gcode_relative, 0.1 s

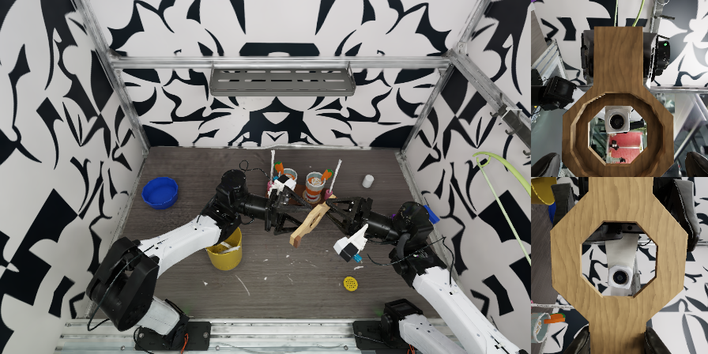R 235 -114 298, 43 90 0, -1 1 100, 36. L 199 -41 303, -29 -96 0, 2 0 100, 89. Camera -151 59 883, 64 -1 -77, -1 -100 1

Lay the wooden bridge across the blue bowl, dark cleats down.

T1 G91 G1 X0.2 Y-0.5 Z-0.1 A0.0 B0.0 C0.0 S19.6
T2 G91 G1 X-0.5 Y-1.1 Z0.2 A0.1 B0.0 C-0.2 S90.0
